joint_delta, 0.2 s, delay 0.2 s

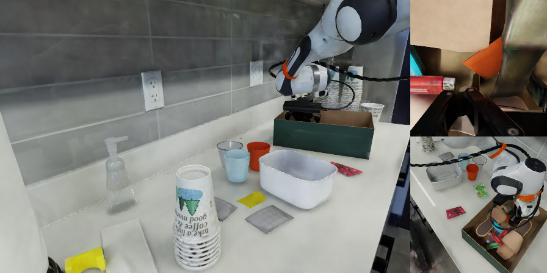R joints -15 57 -24 -76 19 137 28, 646 -422 13, 6 -16 -99, 93 37 -1, 57. Camera 84 534 373, 75 -58 -32, -62 -79 -4

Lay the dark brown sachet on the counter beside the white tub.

R497503503505504503502465
